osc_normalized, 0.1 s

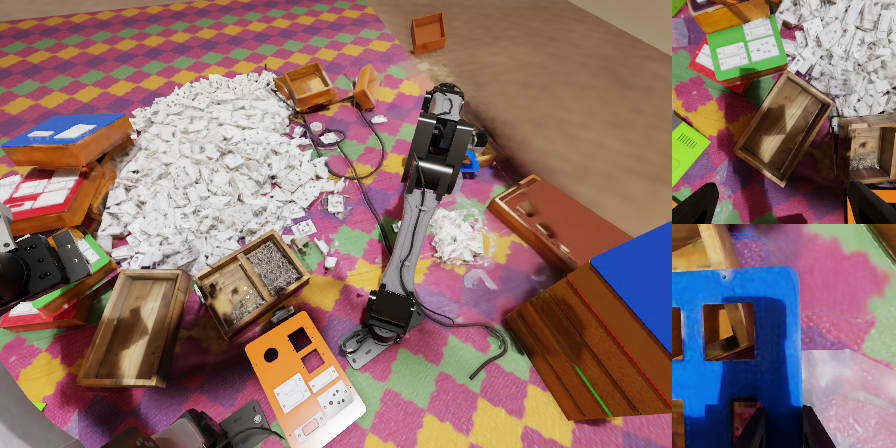R 262 -632 53, -19 -38 -91, -81 59 -7, 27. L 273 240 297, 45 1 -89, 1 -100 0, 92. Camera -108 3 707, 47 -32 -82, -55 -83 0

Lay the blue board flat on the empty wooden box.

[-0.002, -0.003, 0.020, 0.000, 0.000, 0.000, 0.78, 0.000, 0.000, 0.000, 0.000, 0.000, 0.000, -1.00]
